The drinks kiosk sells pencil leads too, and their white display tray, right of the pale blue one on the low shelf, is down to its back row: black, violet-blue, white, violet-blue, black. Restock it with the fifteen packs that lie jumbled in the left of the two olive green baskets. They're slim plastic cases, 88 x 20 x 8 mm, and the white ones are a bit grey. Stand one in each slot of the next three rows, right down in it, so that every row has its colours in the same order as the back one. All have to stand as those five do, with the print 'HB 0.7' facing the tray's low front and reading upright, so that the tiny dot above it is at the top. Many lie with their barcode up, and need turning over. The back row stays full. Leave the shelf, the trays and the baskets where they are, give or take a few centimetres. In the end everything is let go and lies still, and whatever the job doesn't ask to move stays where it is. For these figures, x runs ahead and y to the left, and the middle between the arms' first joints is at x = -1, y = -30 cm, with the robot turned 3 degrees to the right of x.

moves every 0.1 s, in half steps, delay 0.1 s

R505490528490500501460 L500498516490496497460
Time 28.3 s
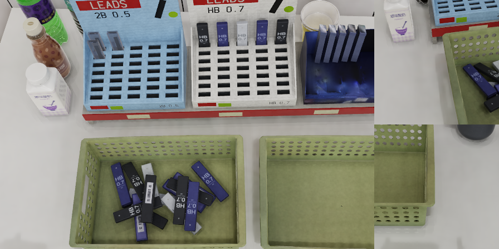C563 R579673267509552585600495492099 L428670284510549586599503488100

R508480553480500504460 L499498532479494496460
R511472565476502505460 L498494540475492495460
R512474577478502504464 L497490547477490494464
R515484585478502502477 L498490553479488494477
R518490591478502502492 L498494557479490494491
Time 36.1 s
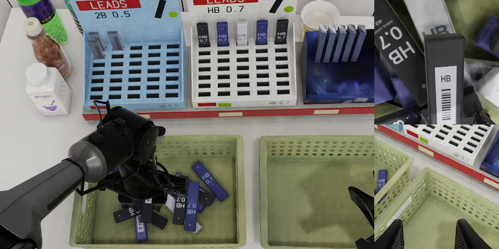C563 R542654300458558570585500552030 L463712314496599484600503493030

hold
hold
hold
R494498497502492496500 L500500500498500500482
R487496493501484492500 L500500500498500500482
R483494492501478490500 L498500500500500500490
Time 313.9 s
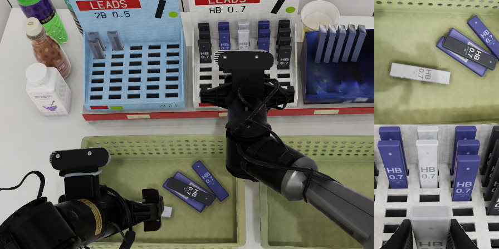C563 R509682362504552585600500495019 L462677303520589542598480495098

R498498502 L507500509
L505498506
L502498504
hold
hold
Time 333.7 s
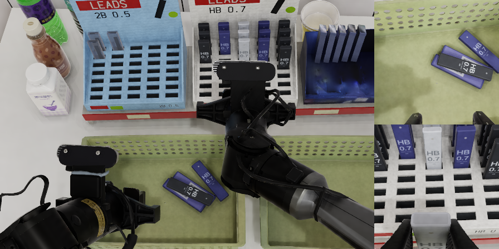C563 R508677351503560580600502494019 L464676306522585548597484484030

R503518528 L497508494490490499500
R501514526502498496490 L497510494490492501500
R499510524 L497510494490492501500
R499510524 L497510494492494501500
R499510524 L498508496492492501500
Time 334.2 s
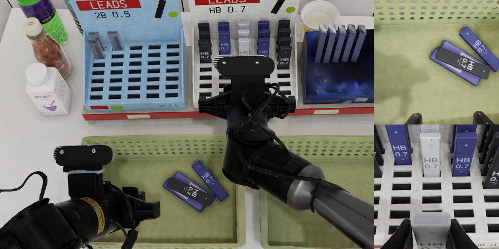C563 R508679355504560580600501495019 L464676305522586545597480490030

R500510520 L496508496492494501500
R499510514 L496508496494496503500
R497510508 L496510496494498503500
R497508506 L498508498
R497508506 L498508498
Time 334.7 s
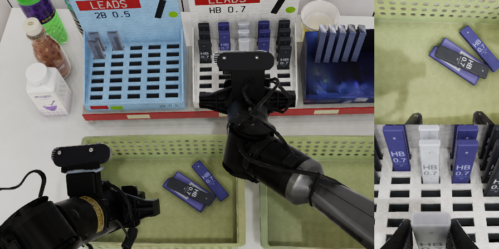C563 R508680357504559580600500495019 L464676305522587544597478494030

R499506506 L498506498
R500502504 L498504498
hold
hold
hold
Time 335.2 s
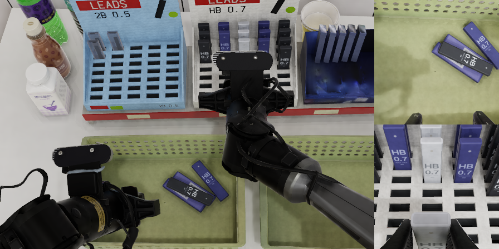C563 R508681358504559580600500496019 L463677305521588543598479495030

R499500530
R500502558
R503504562
R504508556
R501506548
R498504538
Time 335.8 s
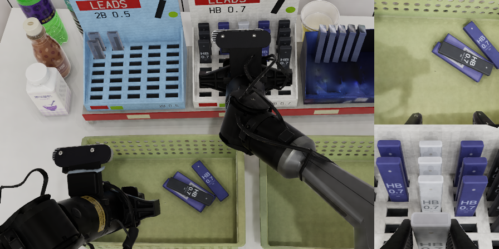C563 R509681369504558581600499496019 L463677305521588543598479495030

R499504530
R499506524
R500506516
R501508508
R502510504498500502504
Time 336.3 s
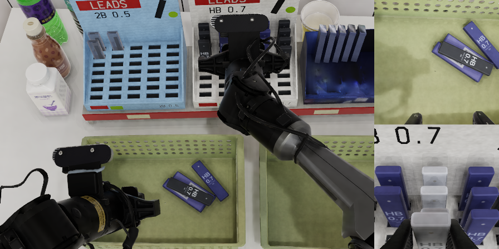C563 R508681375503558581600499497019 L463677305521588543598479495030

R502510500498500502490
R500512498498500502493
R500514496498500500493
R500516496498500500493
R500516498
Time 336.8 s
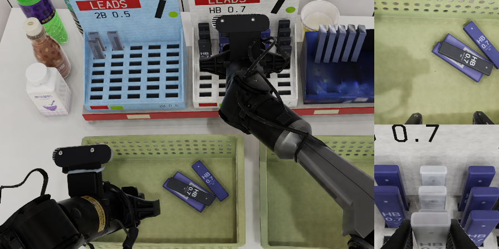C563 R508683376503558581600499497019 L463677305521588543598479495030

R500516498
R500518498
R500520498
R500516498
R500516496
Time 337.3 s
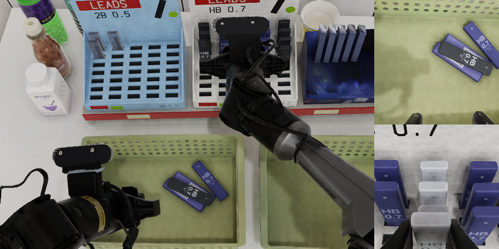C563 R508684376503558581600499497019 L463677305521588543598479495030

R502516496
R500516496
R500516496
R502516496
R502516496
R502514496
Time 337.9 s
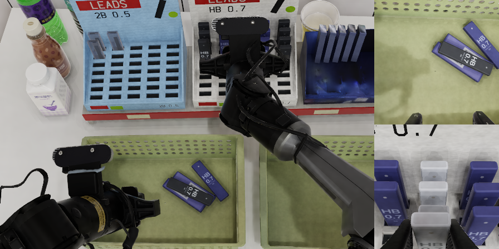C563 R508684376503558582600499497019 L463677305521588543598479495030

R502512498
R502512498
R500506500
R498490500
R498484500
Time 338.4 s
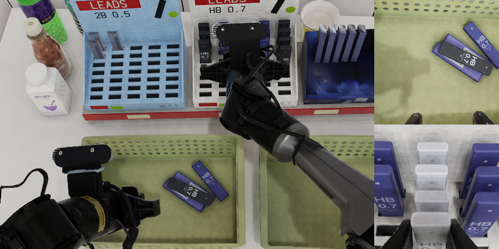C563 R509688375503560580600498497019 L463677305521588543598479495030

R498484500
R498492502
R498500502
R498502502
R498508502
R498514502
R498516502
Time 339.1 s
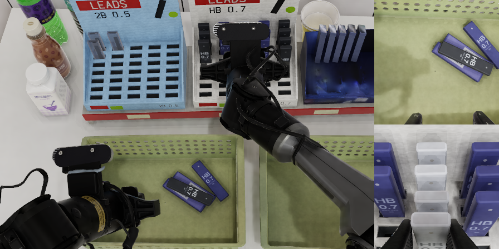C563 R509688375503560580600500496019 L463677305521588543598479495030

R498516502
R498514502
R498510502
R498508502
R500506502
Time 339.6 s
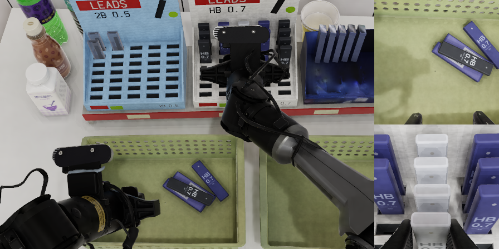C563 R508690375503559580600500496019 L463677305521588543598479495030

R500506502
R500506502
R500504502
R500504500
hold
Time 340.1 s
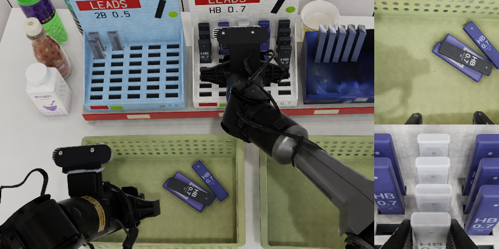C563 R508690376503559581600500497019 L463677305521588543598479495030

hold
hold
hold
R500502500498500500514 L511506507494488497500
R500504500498500500505 L522512514485476494500
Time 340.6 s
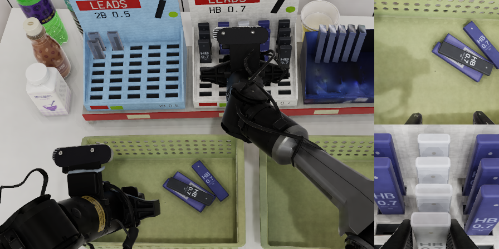C563 R508690376503559581600500497021 L463677305521588543598479495030

R498488484 L530516519479466490500
R497470470 L532518521477460488500
R497448452 L530522519479462490500
R495426438 L526518517481464492500
R497426436 L520516514483470494500
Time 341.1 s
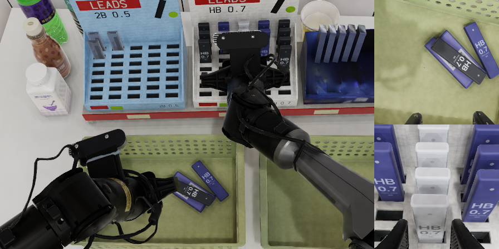C563 R508689372503560580600498498024 L469681309517592535595476519030

R503428433499508512500 L520516514485470494500
R509430431496514521500 L520518514485470494500
R511434432496516523500 L520518514485470496500
R513434430495518527500 L522520514483468496500
R514436426491518531500 L522524516483466494500
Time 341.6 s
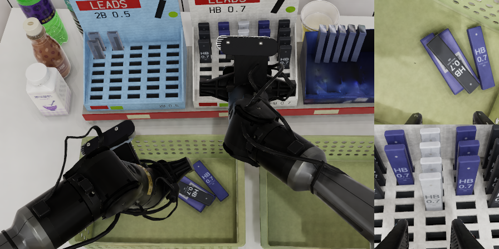C563 R509676359502561580600507493024 L474685312513595528589476539030

R514450438493516527500 L517520512487470495500
R515452436491516529500 L518522514485468496500
R517452430489518533500 L522526516483466496500
R512460442491516527500 L515520512488472497500
R513458436489516527500 L517524512488470497500
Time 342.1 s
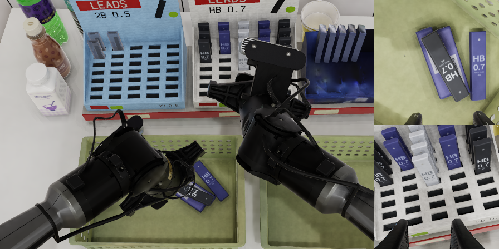C563 R512667347498565576595525481024 L478690315510597521578479559030

R517458428487516530500 L518526514486466497500
R516466438489514525500 L515522512488472497500
R515466436489514527500 L515524510488472497500
R515470436489512525500 L513524511488472497500
R515472434487512526500 L513524511488470499500
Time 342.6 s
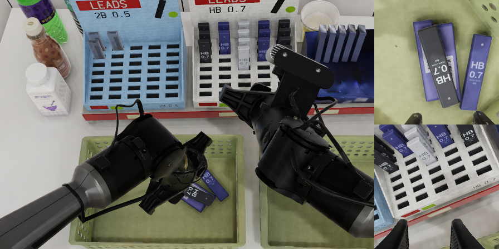C563 R514661336494569572587539470024 L482696318508599515566483574030

R511476453490508517500 L509516505490480499500
R510482459492508515500 L506514503492482501500
R510484461491506513500 L504512504494484501500
R508484461491506513500 L504512504494484501500
R508484465493504511500 L502510504494486501500
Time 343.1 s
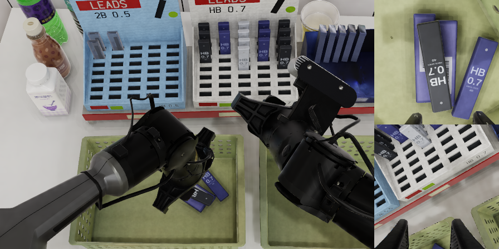C563 R516657328490572568580547462024 L484700319507599510556488582030

R507486469495504509500 L502508504494488499500
R507488471495504509500 L502508502496488500500
R507488471495504509500 L502508502496488500500
R507486471495504509500 L502508502496488500500
R505488473495504509500 L500506502496490500500
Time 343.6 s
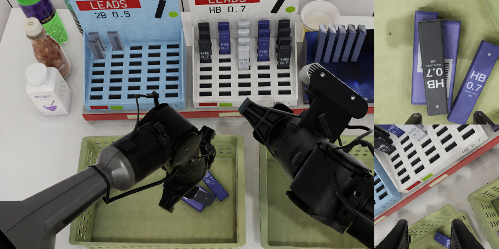C563 R517656324488574567576550459024 L485702320506599508550490586030

R504490479495502507500 L500502500496494500500
R504492483
R503492488
R503492490
R505492489
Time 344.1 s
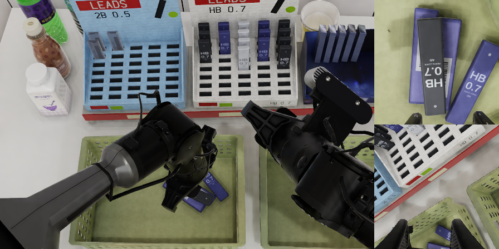C563 R517655322487574565575551457024 L485702320506600507548491587030

R505492491
R503492492
R501494494
R500496498
hold
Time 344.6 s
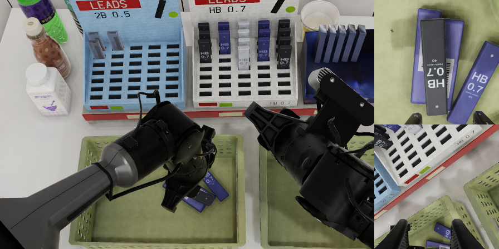C563 R518655321487575565574551456024 L485702320506600506547492588030

hold
hold
hold
hold
hold
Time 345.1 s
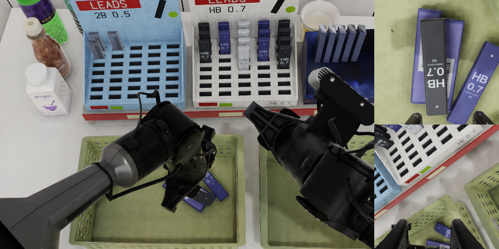C563 R518654321486575565574551457024 L485702320506600506547492588030

hold
L477516512506498497500
L456530525510496495500
L445538530514498495500
L464524524514502495500
L474522519512504495500
L477522514512504495500
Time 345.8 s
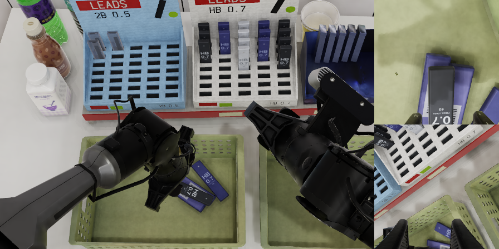C563 R518654321486575565574551457024 L477708323507599509543489590030

L475524513510504497500
L483516510508504497500
L491516507508504497500
L497516506506504499500
L498518504506504499500
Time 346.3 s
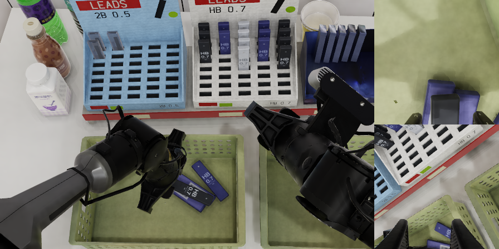C563 R518654321486575565574551457024 L474712325509599512543485589030

L498514504504504500500
L496518502
L496522500
L498518500
L498516500
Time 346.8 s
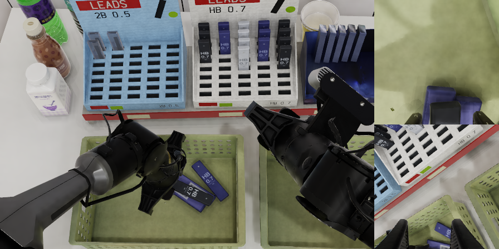C563 R518654321486575565574551457024 L474714325509599513542484589030

L498514500
L498512500
L498510500
L498508500
L496508500
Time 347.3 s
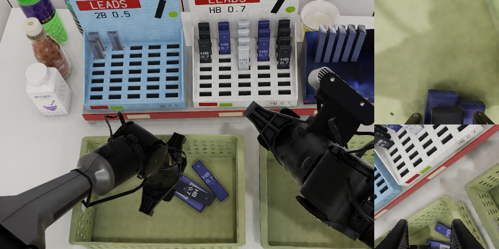C563 R518654321486575565574551457024 L474716325510599513542484589030

L498506500
hold
hold
hold
hold
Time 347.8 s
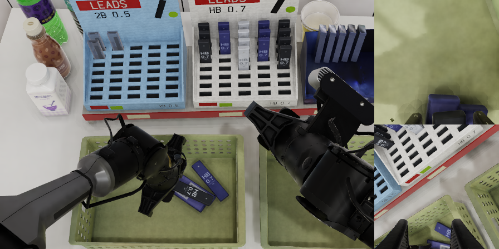C563 R518654321486575565574551457024 L473716325509599514544483588030

R496498496502500502500 L500500500500500500482
R493494495 L500500500500500500482
R491490493504498504500 L500500500500500500491
R493488495505498506500 L500500500500500500493
R493486495505500506500 L500486500500500500493
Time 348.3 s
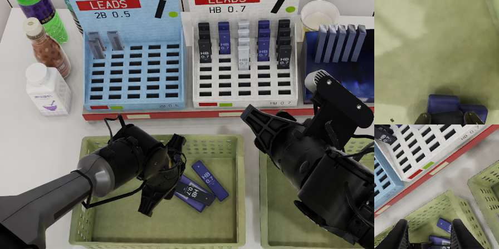C563 R517654320485575565574552458024 L473717325509599514544483588019

R493488495505500506500 L500470502500500500493
R491488495505500506500 L500442502
R493488495507500505500 L500414504502498500490
R494490499507500505500 L500422502
R494490499505500506500 L492436499505506508490
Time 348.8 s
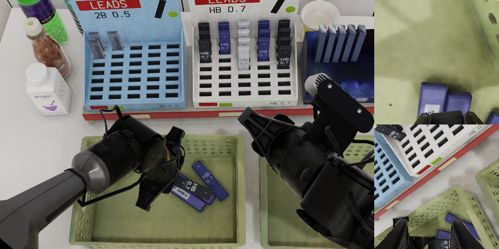C563 R515651318482573566573555459024 L473709326509598515544483588019

R494492497504498504500 L485448496510516519490
R493490495504498504500 L481458496515524527490
R493488493505498506500 L480468498519528528490
R493488495505500506500 L482474504521528530490
R491488495505500506500 L483480506521528530490
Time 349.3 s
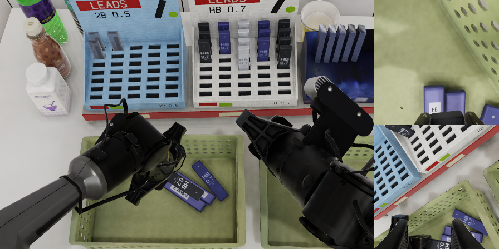C563 R514649317479571567572558461024 L471702326498597523559483579019

R491490495507498505500 L482482504521528530490
R491488495507498507500 L485482506521528528490
R493488495507498507500 L487480507523528528490
R493490495505500506500 L491476509523528528490
R493490495505500506500 L497474510525528526490
